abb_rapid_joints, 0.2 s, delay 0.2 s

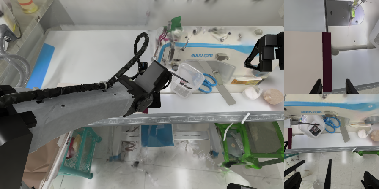R joints -13 78 97 -83 -6 -10, 279 -299 309, 46 -1 -89, -3 -100 0, 93. L joints -46 109 69 -22 -13 -41, 338 -43 62, 49 -18 -85, -6 -98 17, 36. Camera 53 -4 566, 51 -4 -86, -3 -100 2
T_ROB_R: MoveAbsJ [-13.5,77.6,97.2,-82.8,-5.6,-10.4], vmax, fine, tool0;
T_ROB_R: g_MoveTo 93.2;
T_ROB_L: MoveAbsJ [-46.0,108.8,69.3,-21.8,-13.4,-41.4], vmax, fine, tool0;
T_ROB_L: g_MoveTo 36.4;

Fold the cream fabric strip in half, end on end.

T_ROB_L: MoveAbsJ [-46.8,111.3,70.0,-19.6,-14.8,-42.7], vmax, fine, tool0;
T_ROB_L: g_MoveTo 36.3;
